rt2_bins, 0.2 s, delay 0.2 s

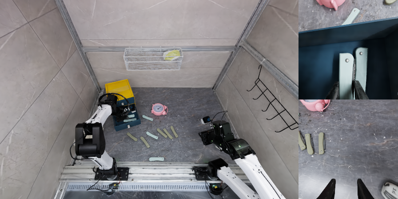R 189 -252 168, 62 17 -77, 26 -96 0, 34. L 348 239 113, 26 -42 -87, -95 -25 -17, 22. Camera -135 70 875, 65 1 -76, 0 -100 -1

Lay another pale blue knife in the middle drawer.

0 128 128 128 128 128 128 164 128 128 128 128 128 128 160
